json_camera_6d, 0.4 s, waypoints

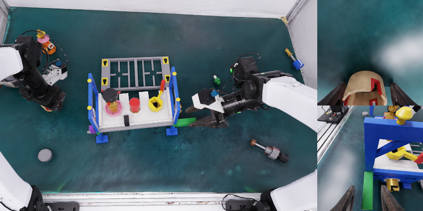R 95 34 674, -87 33 36, -15 -89 43, 42. L -359 -8 776, -5 45 89, 91 39 -15, 64. Camera 724, 5 -44 -90
{"right": {"position": [0.095, 0.034, 0.674], "rotation": [-0.461, -0.324, -0.826, -0.155, -0.887, 0.435], "gripper": 0.042}, "left": {"position": [-0.359, -0.008, 0.776], "rotation": [0.409, -0.807, 0.426, 0.911, 0.386, -0.145], "gripper": 0.064}}

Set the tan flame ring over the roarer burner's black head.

{"right": {"position": [0.095, 0.034, 0.674], "rotation": [-0.461, -0.324, -0.826, -0.155, -0.887, 0.435], "gripper": 0.043}, "left": {"position": [-0.360, -0.008, 0.777], "rotation": [0.408, -0.809, 0.424, 0.912, 0.385, -0.142], "gripper": 0.058}}
